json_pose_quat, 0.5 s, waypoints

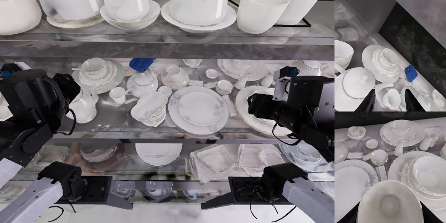R 245 -301 180, 82 -8 -57, -12 -99 -5, 72. L 265 335 236, 91 30 -28, 41 -72 56, 44. Camera -77 21 566, 58 -1 -81, 0 -100 1
{"right": {"position": [0.245, -0.301, 0.180], "rotation": [0.008, 0.884, -0.065, 0.464], "gripper": 0.072}, "left": {"position": [0.265, 0.335, 0.236], "rotation": [0.092, 0.712, 0.362, 0.594], "gripper": 0.044}}

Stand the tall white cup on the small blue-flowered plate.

{"right": {"position": [0.311, -0.181, 0.131], "rotation": [-0.021, 0.900, 0.019, 0.434], "gripper": 0.065}, "left": {"position": [0.339, 0.331, 0.209], "rotation": [0.146, 0.586, 0.423, 0.676]}}
